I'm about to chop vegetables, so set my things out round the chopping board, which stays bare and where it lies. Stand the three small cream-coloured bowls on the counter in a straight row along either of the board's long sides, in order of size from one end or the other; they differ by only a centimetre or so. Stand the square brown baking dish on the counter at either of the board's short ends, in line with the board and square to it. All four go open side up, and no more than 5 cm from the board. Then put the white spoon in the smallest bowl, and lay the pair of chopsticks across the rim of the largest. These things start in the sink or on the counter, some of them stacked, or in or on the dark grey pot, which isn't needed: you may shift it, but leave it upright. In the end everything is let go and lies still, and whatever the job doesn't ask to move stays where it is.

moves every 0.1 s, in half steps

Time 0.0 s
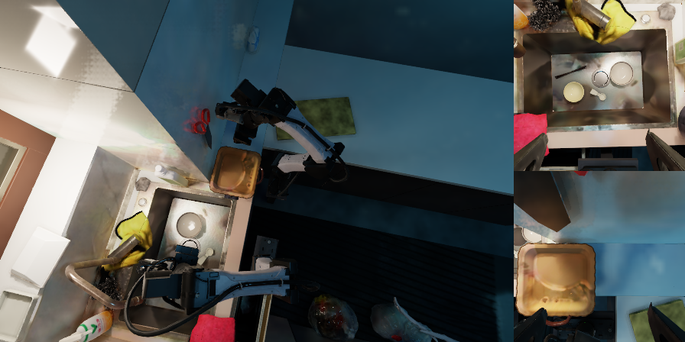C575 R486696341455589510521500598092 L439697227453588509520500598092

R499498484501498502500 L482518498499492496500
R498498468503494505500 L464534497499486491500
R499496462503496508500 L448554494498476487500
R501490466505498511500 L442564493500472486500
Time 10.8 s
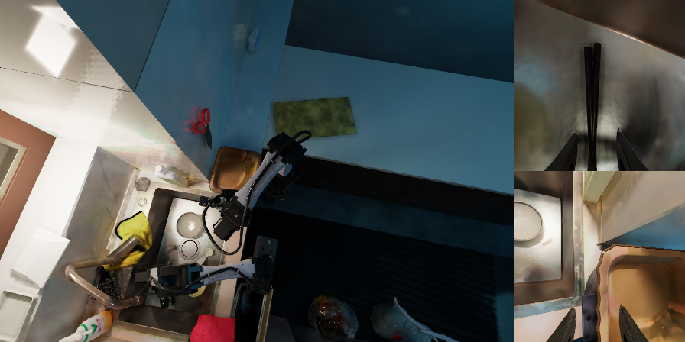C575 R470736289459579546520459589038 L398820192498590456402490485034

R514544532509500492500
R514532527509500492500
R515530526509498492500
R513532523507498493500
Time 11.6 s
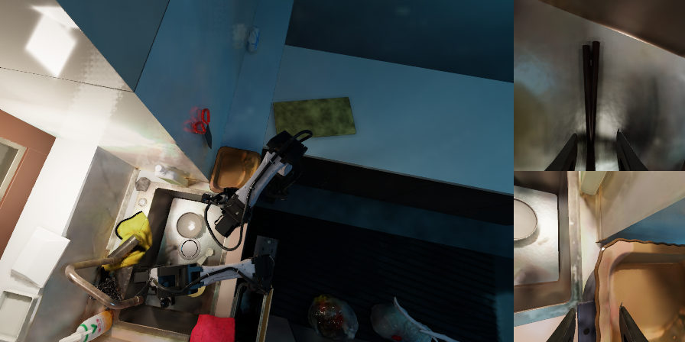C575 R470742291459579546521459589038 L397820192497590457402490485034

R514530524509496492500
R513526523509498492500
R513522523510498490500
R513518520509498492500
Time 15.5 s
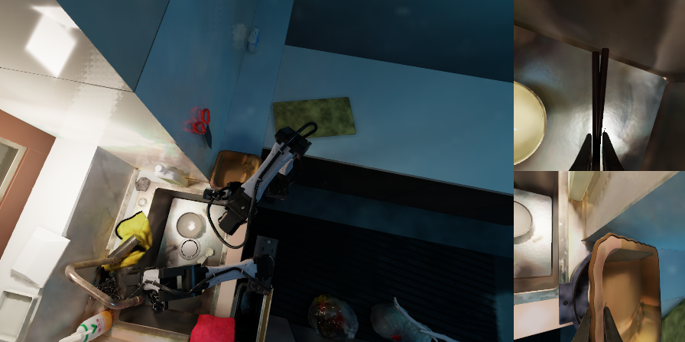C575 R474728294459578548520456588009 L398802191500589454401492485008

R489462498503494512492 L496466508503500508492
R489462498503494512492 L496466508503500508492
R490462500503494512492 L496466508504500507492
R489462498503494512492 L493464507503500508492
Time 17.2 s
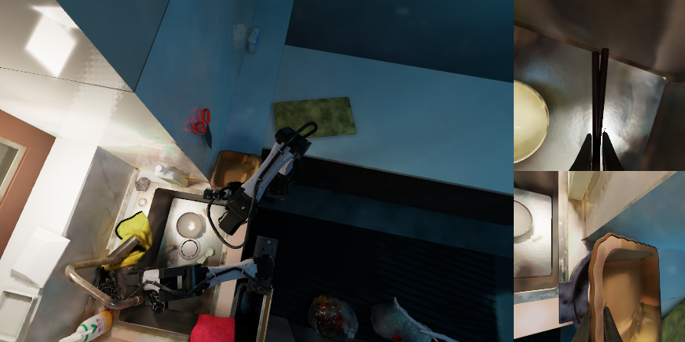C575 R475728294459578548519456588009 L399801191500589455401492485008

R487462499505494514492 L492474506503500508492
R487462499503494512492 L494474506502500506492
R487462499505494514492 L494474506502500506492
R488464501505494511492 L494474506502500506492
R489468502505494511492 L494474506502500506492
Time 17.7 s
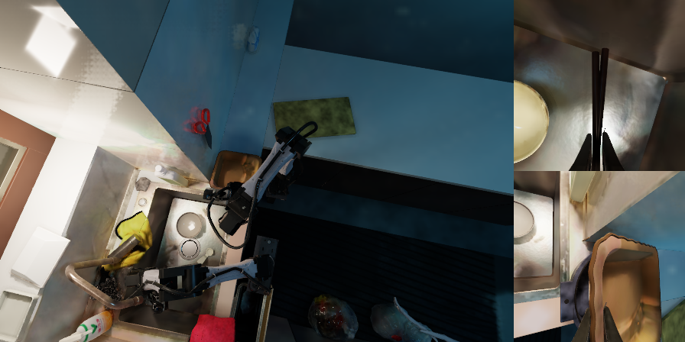C575 R474727294458578547519457588009 L399801191500589455401492485008

R488468503505496511492 L494474506502500506492
R487470502505496511492 L494478506502500506492
R487470502505496511492 L496488505
R487470502505496511492 L499498506
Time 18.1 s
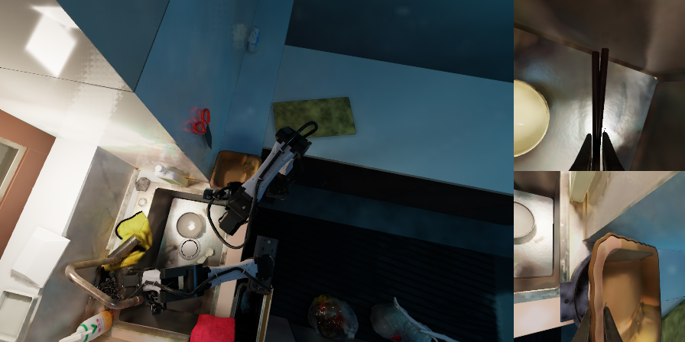C575 R474727294458578547519457588009 L398797191498589455402490485008

R488470503505496511492 L501504504
R488472503505496511492 L501504504
R489476502507496510492 L501504504
R492480503506496508492 L501504504
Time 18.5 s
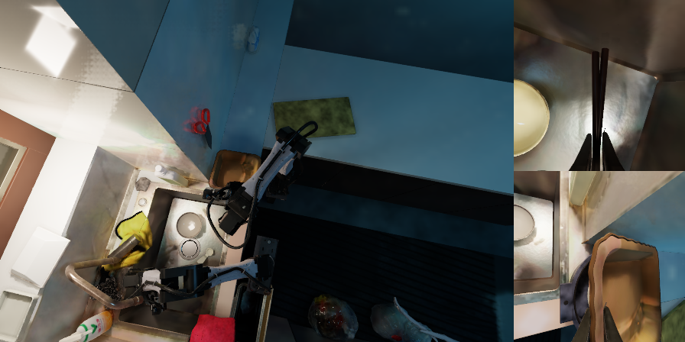C575 R474726294457577547520457588009 L398797191498589455402490485008

R491480501504496507492 L501504504
R491480501504496507492 L501504504
R491480501504496507492 L499502503
R492482503504496507492
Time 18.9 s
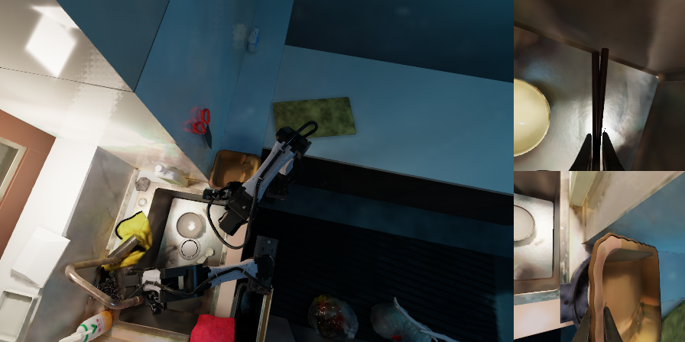C575 R474726294457577547520457588009 L398797191498589455402490485008

R492482503504496507492
R492482503504496507492
R496478505509496506492
R500474507515496504492
R501474509519496504492
R500478510519498504492
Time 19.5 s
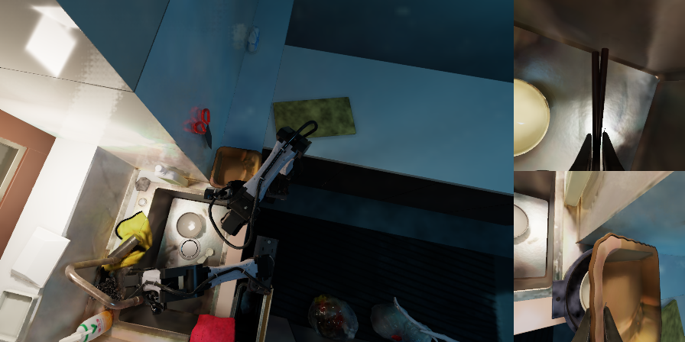C575 R476723295456574551518452586009 L398797191498589455402490485008

R500488517519498504492
R500496524520498501492
R505504543522498500492
R510512565523498499492
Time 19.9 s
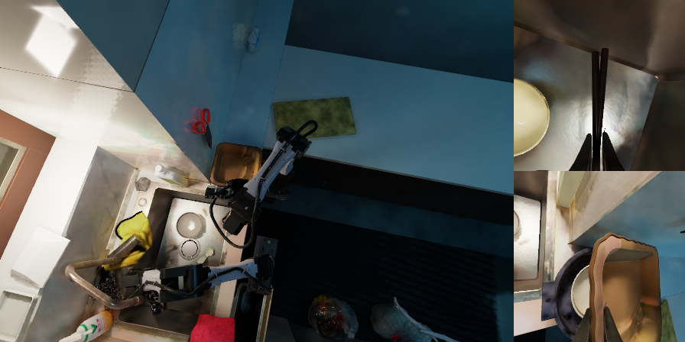C575 R476722298456571555518447583009 L398797191498589455402490485008

R517518585524498496492
R518518594522500497492
R511512573519498497492
R512514571521498495492
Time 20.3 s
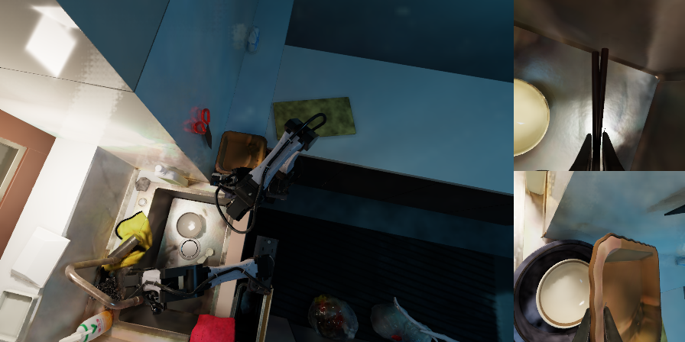C575 R480724310457569559520444580009 L398797191498589455402490485008

R514516578521498495492
R516514576521498495492
R518510580521500495492
R517510583523502494492
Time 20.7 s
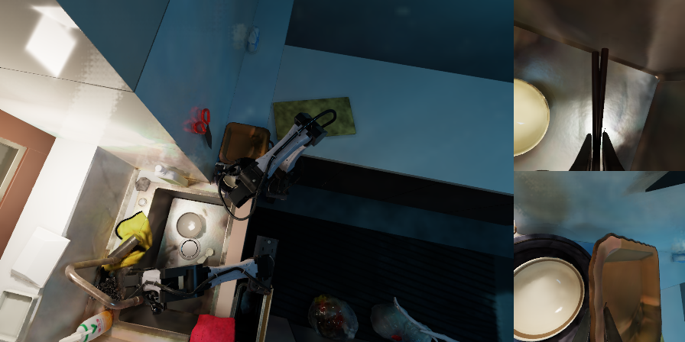C575 R483726321459567562523442578009 L398797191498589455402490485008

R516508574522502493492
R523506576523502492492
R525504580523504492492
R531504585523510492492
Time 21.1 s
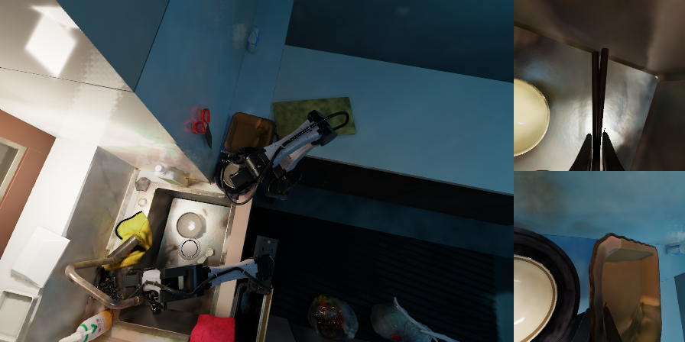C575 R486727331462566565527441576009 L398797191498589455402490485008

R532502582524512489492
R531502578521514488492
R533502577521516488492
R536502575522520485492
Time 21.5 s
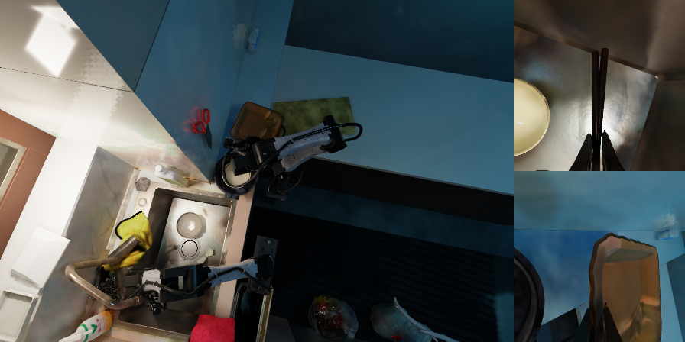C575 R492727343471565570536440571009 L398797191498589455402490485008

R537502572519520482492
R534502569518522483492 L502482521502508499492
R535502566515522483492 L504462541502516496492
R533504555514520481492 L505442557503522498492
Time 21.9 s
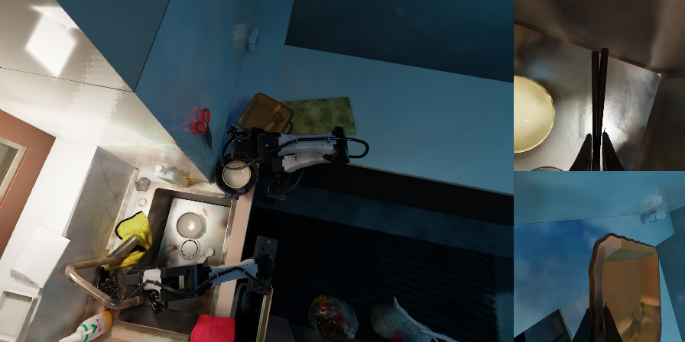C575 R498727354485563576547437561009 L399796193498590456401491487008

R529506546511516481492 L499428570502528499492
R524506542509514484492 L503426573502530499492
R516506530507510486492 L505452550501522497492
R517508529507510486492 L511458548501522494492
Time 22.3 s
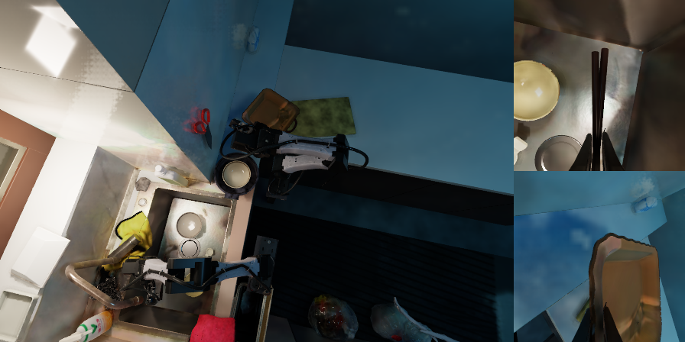C575 R501727359494562578550434556009 L399785204491590457401489499008

R519508531505512487492 L517456554502524492492
R523508538505516487492 L519446567503530493492
R519508531505512487492 L507450556502526499492
R519510531504512485492 L510450554501526497492
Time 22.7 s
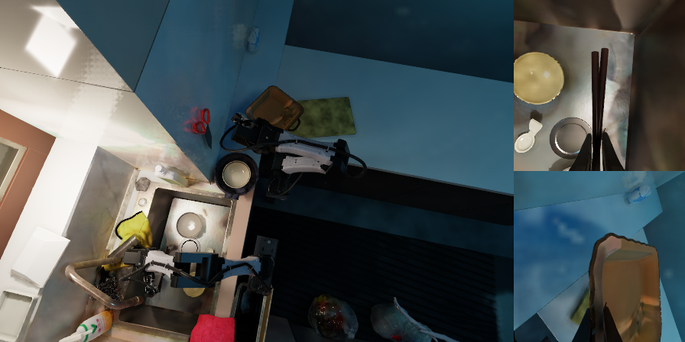C575 R504726363500561579555434551009 L400778213487590459401490511008

R520510533503514486492 L518454555501528494492
R523510538503516486492 L523452566500532493492
R517510529503510486492 L514458556501526497492
R519510531501510487492 L517458556501526497492
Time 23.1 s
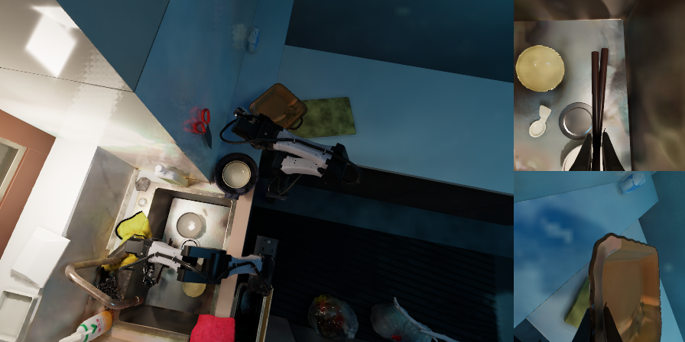C575 R507726367508561579558433547009 L403770222483591462403491524008

R522508533501512487492 L525458558501528494492
R529510539501516487492 L529452567500532493492
R520510530501512487492 L520460554501526497492
R520510530499510488492 L521460553501528497492
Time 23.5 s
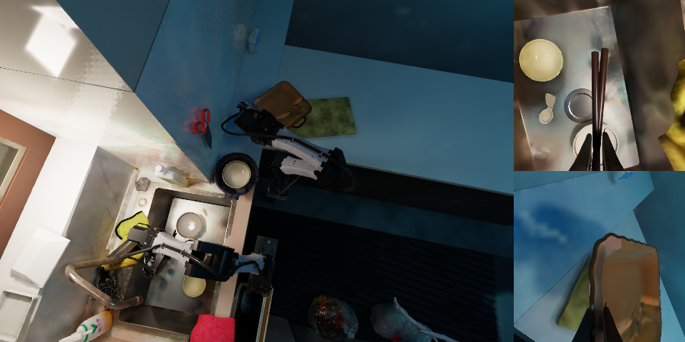C575 R510727372515562577561433542009 L406764231479591465407492536008

R525508534499512488492 L530458555499530496492
R531506539499516488492 L535452566499534496492
R523506530499512488492 L524460554501528497492
R521506531500510490492 L529462550499528496492
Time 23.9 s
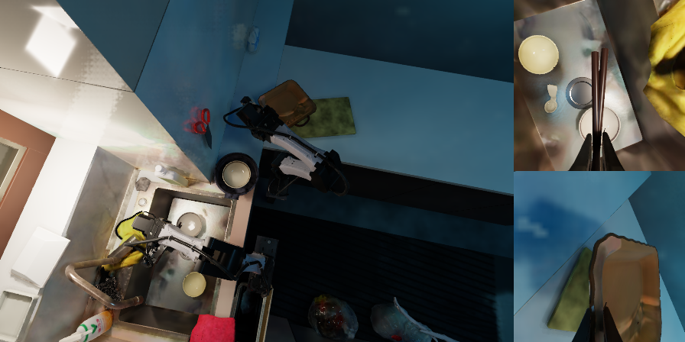C575 R515727376523562575563432537009 L410757241474591468413492549008

R525502536502512492492 L535462551498530494492
R532502541502514492492 L540454562499534496492
R526502531499510491492 L529462550501528497492
R527502533499510491492 L531460546501528497492
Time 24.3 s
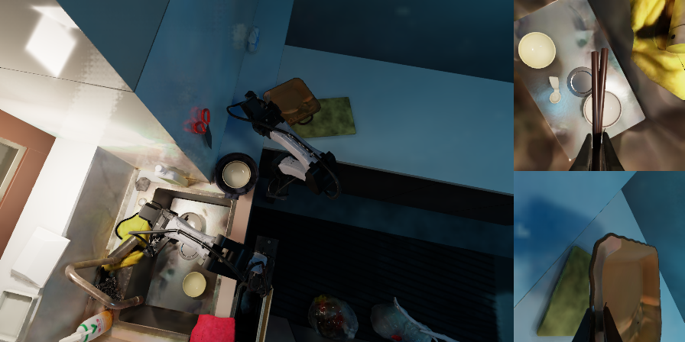C575 R519728380529562573565431532009 L415751249471592472421494561008

R530500537500512493492 L538460549499530496492
R536498543500514493492 L544452562501534497492
R525494534500508493492 L530460547502528499492
R528494534501508494492 L530458545503528501492
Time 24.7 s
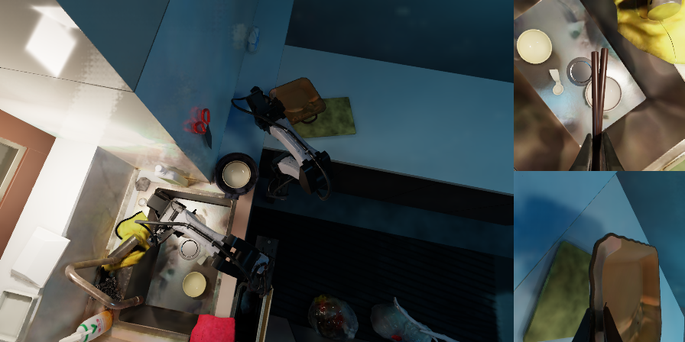C575 R525729384536563569566431529009 L422745257469592477430495571008

R532488541503510498492 L537456547502530499492
R541488547502514496492 L546448558502536499492
R547488548501514494492 L551444562503538501492
R549484551504512495492 L550440560503538501492
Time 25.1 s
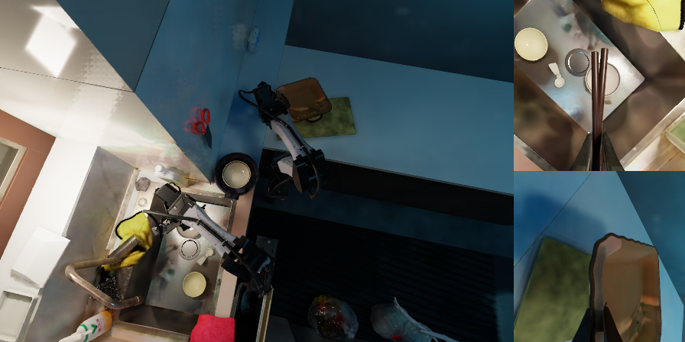C575 R532731388543564564568431524009 L430739265467593482443496582008

R548476552506510498492 L548440557503538501492
R552476552505510497492 L546438558504538502492
R555476552505510497492 L550438556505540504492
R554476551507508496492 L550442553505538504492
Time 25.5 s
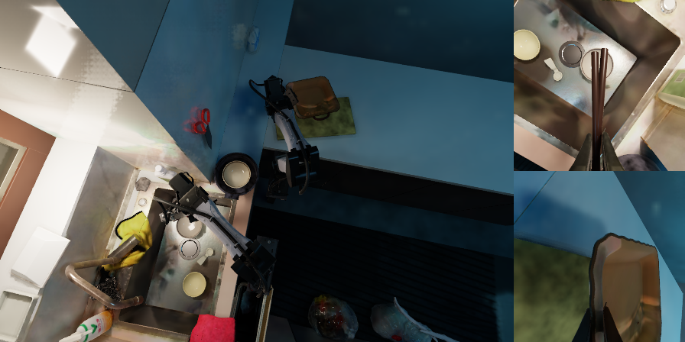C575 R541731393548564560569430519009 L438733272465593488458496590008

R558476550507508496492 L554442551506538501492
R565476553508508497492 L557442548506540501492
R564476551506506498492 L553446546506538501492
R567478549505506497492 L557446546506538501492
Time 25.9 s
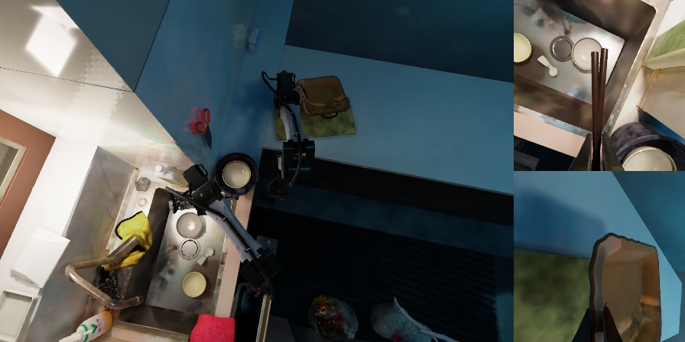C575 R553732397554565554570430513009 L450725279464593496478495597008

R572478550508504497492 L561446543503540501492
R567476549509502496492 L557450541503538501492
R572476546508502497492 L558450543506540501492
R574476544508500497492 L564450544506540501492
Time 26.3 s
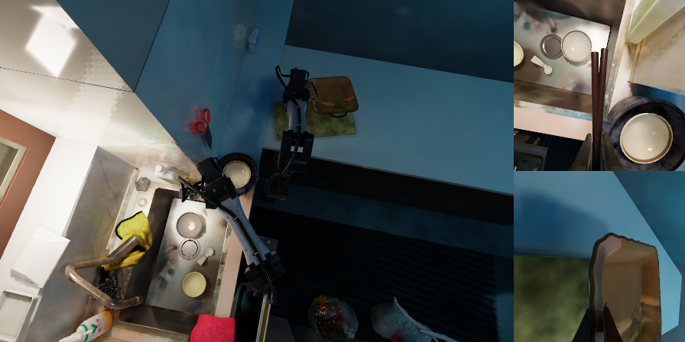C575 R565734400558565549571430509009 L460720285465594503497495600008

R565472546509500496492 L557456538506536501492
R567474542511498495492 L557458541506538501492
R575474543511498495492 L558460543504540499492
R571474541511498495492 L554464543504538499492
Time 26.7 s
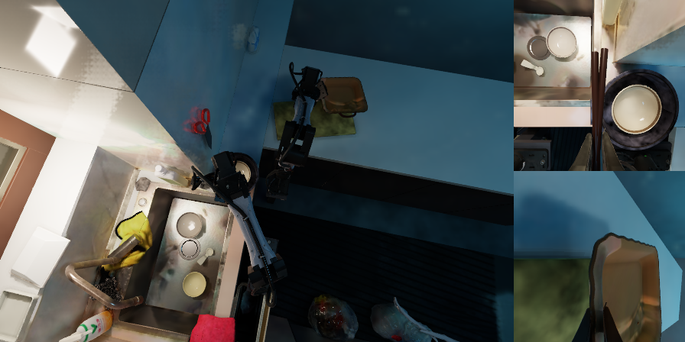C575 R576736402560565546571430507009 L470715291466593512516493598008

R575474536511496495492 L553468549504538499492
R578474537511494495492 L553474553502538499492
R578472537513494494492 L550480553502538499492
R581474534513494494492 L547492562499538498492
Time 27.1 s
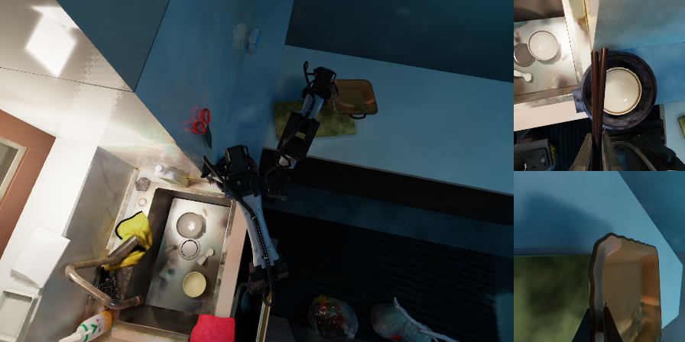C575 R588738402562566543571430505009 L478711298469593521534490594008

R583476533513492494492 L545498571497538499492
R583476533514492493492 L543500575497538499492
R586476531513490491492 L538506581499538498492
R587478528513488491492 L532508587502538499492
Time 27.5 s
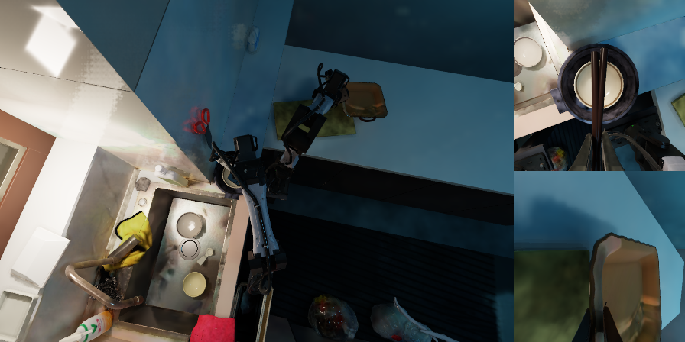C575 R599741401562566541572430504009 L484711307473593524548491587008

R591476528513488491492 L531512592502540499492
R591480523513486491492 L528518592500538500492
R589482522515484490492 L523522591500536500492
R589484522517482489492 L520524590503534501492
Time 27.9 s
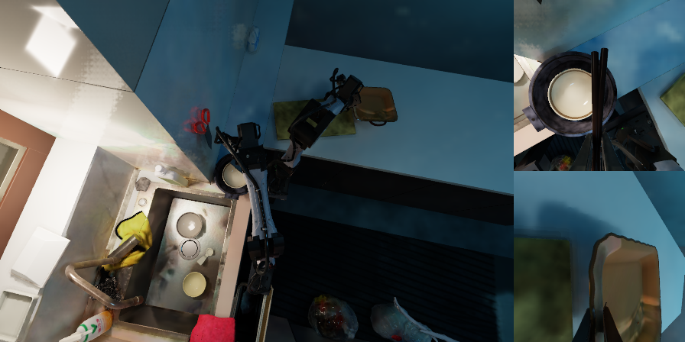C575 R614746398563567540572430503009 L487714321478593530563490577008

R565476528515482490492 L516518566502526499492
R559484530515482490492 L517522568502526499492
R561490529517480489492 L516526581503528501492
R565496531518478488492 L518534587503530501492
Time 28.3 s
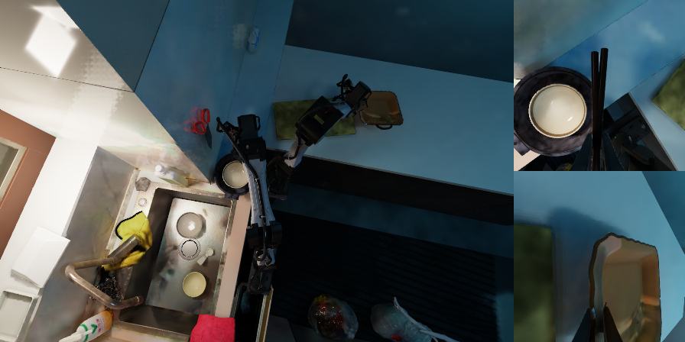C575 R622751396562567541572430504009 L488716330480592534569489571008

R550506527515482490492 L517546585500530500492
R535508530515484490492 L514548585500530500492
R522502536517484489492 L512544581503528501492
R512504535515482490492 L512550581503526501492
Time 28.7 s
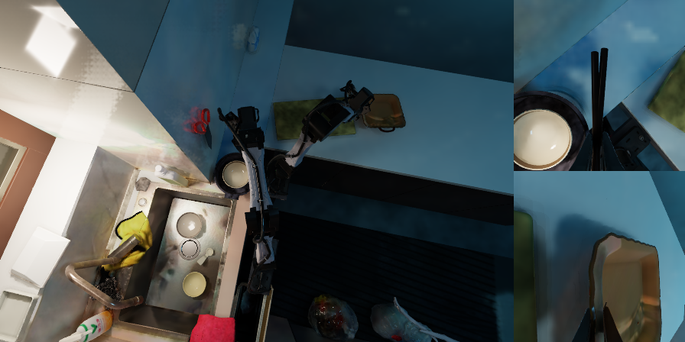C575 R628758396563564544570429504009 L489725343485592537578489561008

R506510530513484494492 L511554580503526501492
R500518524509486496492 L510552575502524499492
R496520519511486498492 L513560573502526499492
R495520518511486498492 L513562576503526501492
